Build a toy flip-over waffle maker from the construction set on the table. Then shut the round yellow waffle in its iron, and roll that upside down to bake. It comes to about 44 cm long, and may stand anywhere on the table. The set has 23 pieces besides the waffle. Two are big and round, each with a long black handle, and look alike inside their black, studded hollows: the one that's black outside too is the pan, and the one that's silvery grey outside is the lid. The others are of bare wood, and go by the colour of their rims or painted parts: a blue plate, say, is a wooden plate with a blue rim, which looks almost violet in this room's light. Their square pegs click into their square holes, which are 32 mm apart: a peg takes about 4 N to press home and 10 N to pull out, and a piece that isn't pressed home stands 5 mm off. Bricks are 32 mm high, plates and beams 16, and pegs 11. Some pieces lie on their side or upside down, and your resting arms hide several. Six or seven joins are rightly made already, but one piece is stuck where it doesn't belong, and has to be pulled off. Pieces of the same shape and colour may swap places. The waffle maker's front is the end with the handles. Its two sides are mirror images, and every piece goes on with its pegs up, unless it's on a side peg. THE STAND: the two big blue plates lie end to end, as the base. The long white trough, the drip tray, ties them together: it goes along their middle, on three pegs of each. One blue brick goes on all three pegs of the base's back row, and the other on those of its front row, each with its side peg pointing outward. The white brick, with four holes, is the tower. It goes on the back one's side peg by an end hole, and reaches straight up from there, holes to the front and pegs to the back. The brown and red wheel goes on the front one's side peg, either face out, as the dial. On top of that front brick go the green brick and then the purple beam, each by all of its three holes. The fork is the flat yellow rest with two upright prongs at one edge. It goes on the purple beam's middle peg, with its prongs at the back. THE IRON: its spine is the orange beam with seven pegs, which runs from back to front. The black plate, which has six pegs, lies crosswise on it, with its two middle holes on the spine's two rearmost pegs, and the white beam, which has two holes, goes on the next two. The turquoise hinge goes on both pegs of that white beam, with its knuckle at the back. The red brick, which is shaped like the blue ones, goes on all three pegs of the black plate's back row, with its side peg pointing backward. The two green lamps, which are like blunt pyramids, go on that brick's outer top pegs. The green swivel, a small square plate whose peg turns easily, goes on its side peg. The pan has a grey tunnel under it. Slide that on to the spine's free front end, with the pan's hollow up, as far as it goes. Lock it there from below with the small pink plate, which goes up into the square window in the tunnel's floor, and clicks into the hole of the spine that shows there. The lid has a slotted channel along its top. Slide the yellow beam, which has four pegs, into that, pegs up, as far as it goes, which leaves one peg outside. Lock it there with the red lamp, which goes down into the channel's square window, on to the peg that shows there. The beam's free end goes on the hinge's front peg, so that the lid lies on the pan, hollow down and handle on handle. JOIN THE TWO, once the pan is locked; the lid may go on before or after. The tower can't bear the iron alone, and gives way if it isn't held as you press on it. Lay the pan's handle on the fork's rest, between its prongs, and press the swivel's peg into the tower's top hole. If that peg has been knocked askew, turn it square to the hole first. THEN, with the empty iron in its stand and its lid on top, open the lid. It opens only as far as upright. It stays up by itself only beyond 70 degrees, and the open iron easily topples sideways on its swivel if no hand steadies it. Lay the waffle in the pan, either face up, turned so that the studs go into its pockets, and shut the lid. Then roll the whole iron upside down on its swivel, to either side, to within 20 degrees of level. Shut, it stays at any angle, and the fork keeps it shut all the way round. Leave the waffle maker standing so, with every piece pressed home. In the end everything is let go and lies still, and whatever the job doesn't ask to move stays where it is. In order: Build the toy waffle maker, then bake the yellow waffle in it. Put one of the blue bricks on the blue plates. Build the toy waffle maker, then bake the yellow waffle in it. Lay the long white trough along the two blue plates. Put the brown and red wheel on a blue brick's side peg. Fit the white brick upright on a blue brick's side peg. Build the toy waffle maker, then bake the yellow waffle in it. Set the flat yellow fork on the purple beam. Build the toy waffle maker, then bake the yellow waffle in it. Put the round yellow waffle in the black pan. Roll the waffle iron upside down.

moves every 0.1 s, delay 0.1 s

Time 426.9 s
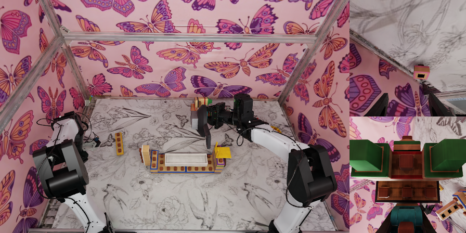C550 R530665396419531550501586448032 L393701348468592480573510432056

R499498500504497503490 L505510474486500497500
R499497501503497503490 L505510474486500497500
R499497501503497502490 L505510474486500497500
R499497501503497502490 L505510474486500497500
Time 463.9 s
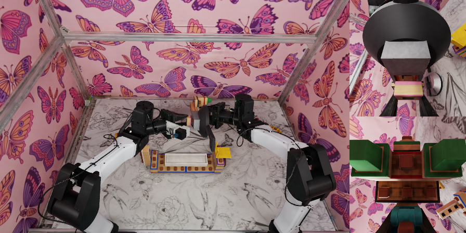C550 R530664396417527548500587451031 L516654378588521542502588453031

L504498500
L503498500
L502497500
L502497500
L503497500
L502497500
L502497500
L503497500
L503497500
L503497500
L502497500
L502497500
L502497500
L502497500
L502497500
L502498500
L502497501
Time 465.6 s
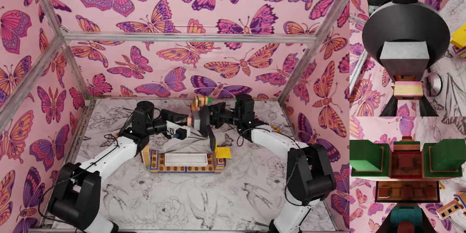C550 R531664397417527548500587451031 L516654378588521542502588453031

L502497500
L502497500
L502497500
L502497500
L502497500
L502497500
L501497501
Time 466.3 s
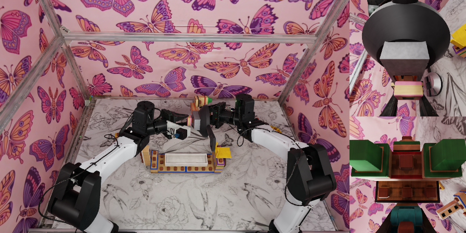C550 R531664397417527549500587451031 L516654378588521542502588452031

L500496501501502499490
L500495501
R498499499 L500494501
R498499498 L500492501
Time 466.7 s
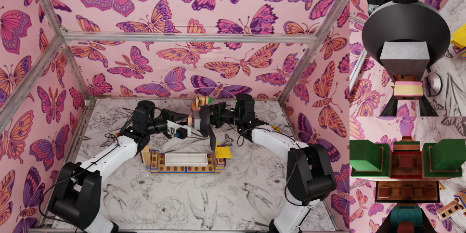C550 R531664397417527549500587451031 L516654378588522542501588452031

R498500498 L499491501
R498500498 L499490501
R497500498 L499489501502502499490
R497500498 L499488502503502498490
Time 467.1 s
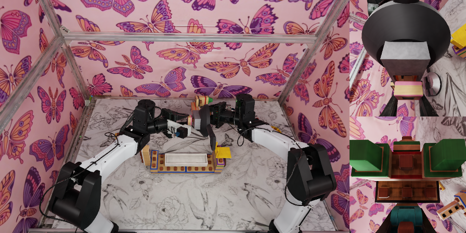C550 R531664397417527549499587451031 L516654379588523542501587451031

R497500498 L499487502503502498490
R497501498 L499488502504501498490
R497501498 L499488501504501498490
R498501498 L499488501504501498490
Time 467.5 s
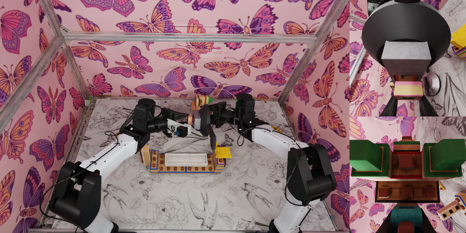C550 R531664397417527549499587451031 L516653379588524541500586450031

R497501498 L499488501504501498490
R497501498 L501492500504501498490
R497501498 L503496499504501498490
R498501498 L503496499504501498490
R497501497 L503496499504501498490
R498501498 L503496499504501498490
R498501498 L503496499504501498490
R498501498 L503496499504501498490
R497501498 L503496499504501498490
R498501498 L503496499504501498490
R498501498 L503496499504501498490
R498501498 L500496500504502498490
R497502497 L497496500504503498490
R498501498 L497494501504503498490
R497501498 L498491501504503498490
R498501498 L498489501504502499490
R498501498 L498487501504502499490
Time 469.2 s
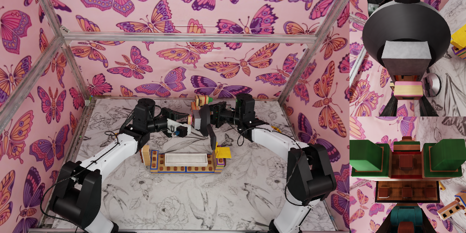C550 R531664397417527549499587451032 L517653379588523540500586450031

R498501498 L498485501504502499490
R498502498 L498482502505502498490
R498502497 L498481502505502498490
R498502497 L498479502506502498490
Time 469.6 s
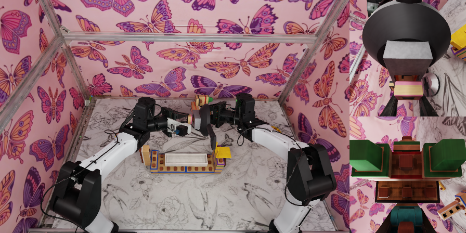C550 R531664397417527549499587451032 L517653379588525540500586448031

R498502498 L498481501506502498490
R500503498 L497482501506501498490
R500503499 L497482502506501497490
R500503499 L497483502506501497490
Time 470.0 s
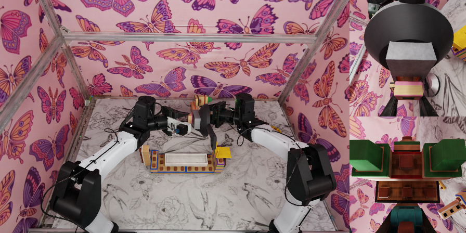C550 R531663397417526549499587451032 L517652379588525539499585448031

R500503499 L501490501506501497490
R500503499 L505498500506501497490
R500503499 L505498500506501497490
R500503499 L504498500506501497490
R501503499 L501497500505500498490
R501503499 L500497500504500498490
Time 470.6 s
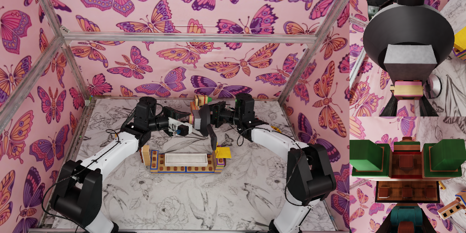C550 R531663397417526549499588452032 L518652379589524539499586450031

R501503499 L500497500504500498490
R501503499 L500497500504500498490
R500503499 L500497500504500498490
R500503499 L500497500504500498490
R496503496 L507497496504502498490
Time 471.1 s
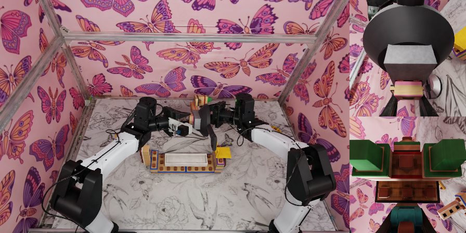C550 R531663397417526549500588452032 L518652379589523539499587450031

R491502494499498500490 L514497491504504498490
R488502492499497500490 L517496487506506498490
R485502490499496500490 L518495484508508497490
R482501488499495501490 L520494480507507498490
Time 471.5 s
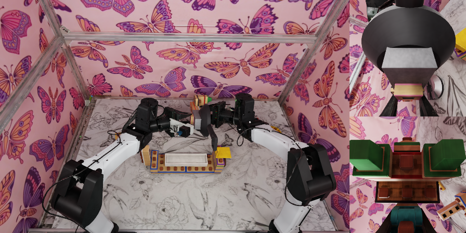C550 R531663397417527549500588452032 L519653379589522540500588452031

R479501486499494501490 L523492475506506499490
R477501485499493501490 L523492473503506497490
R475500483499492502490 L523493470500506495490
R475500483498492502490 L519494473498513493490
